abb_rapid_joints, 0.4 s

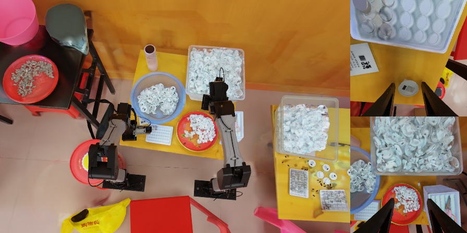R joints 11 94 90 -60 7 12, 389 -171 210, 46 -2 -89, -5 -100 0, 65. L joints 1 91 48 -48 7 85, 244 214 17, -1 -13 -99, -99 -11 2, 53. Camera -16 -22 1238, 30 2 -96, 9 -100 1
T_ROB_R: MoveAbsJ [11.3,93.6,90.0,-59.7,6.5,12.3], vmax, fine, tool0;
T_ROB_R: g_MoveTo 65.0;
T_ROB_L: MoveAbsJ [1.4,91.3,48.5,-47.8,7.3,84.9], vmax, fine, tool0;
T_ROB_L: g_MoveTo 52.7;

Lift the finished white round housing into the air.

T_ROB_R: g_MoveTo 65.7;
T_ROB_L: MoveAbsJ [1.4,91.3,48.3,-47.5,7.4,83.8], vmax, fine, tool0;
T_ROB_L: g_MoveTo 25.8;
